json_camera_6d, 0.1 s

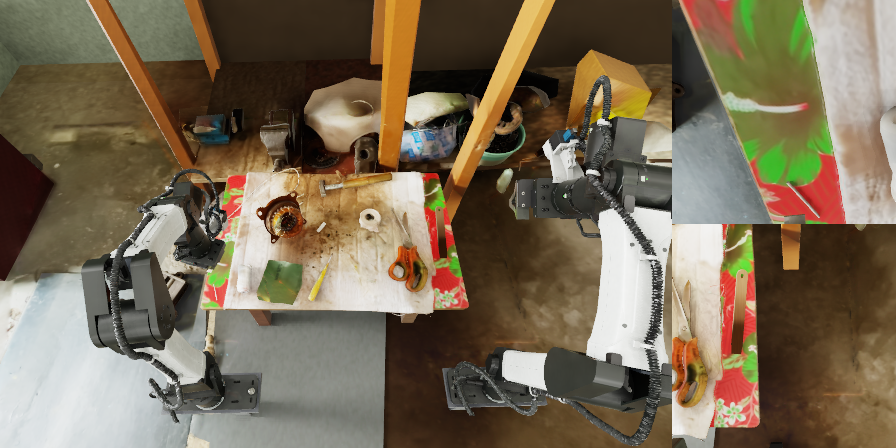R 381 -41 709, 1 2 100, 100 -1 -1, 94. L -310 100 935, 2 52 86, 96 22 -15, 8. Camera 916, -2 -51 -86
{"right": {"position": [0.381, -0.041, 0.709], "rotation": [-0.006, -1.000, 0.017, 1.000, -0.006, -0.008], "gripper": 0.094}, "left": {"position": [-0.310, 0.100, 0.935], "rotation": [0.264, -0.829, 0.493, 0.964, 0.217, -0.151], "gripper": 0.008}}

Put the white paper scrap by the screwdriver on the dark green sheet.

{"right": {"position": [0.381, -0.041, 0.709], "rotation": [-0.006, -1.000, 0.017, 1.000, -0.006, -0.008], "gripper": 0.094}, "left": {"position": [-0.309, 0.100, 0.935], "rotation": [0.264, -0.827, 0.497, 0.964, 0.217, -0.151], "gripper": 0.004}}
